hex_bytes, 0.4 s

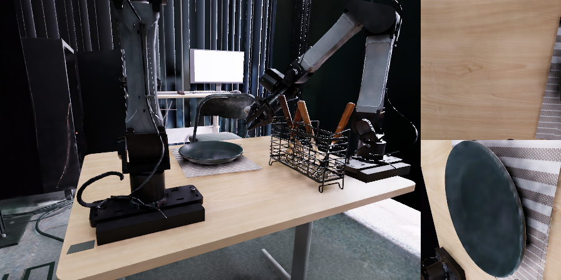R 133 145 809, -75 62 -22, 59 78 18, 24. L -192 82 668, -6 99 16, 92 0 39, 25. Camera 249, 0 24 97, 100 0 0

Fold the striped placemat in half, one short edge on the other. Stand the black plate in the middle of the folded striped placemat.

7FB7DC7D17FF7F1805BE2800800800800800800B8B
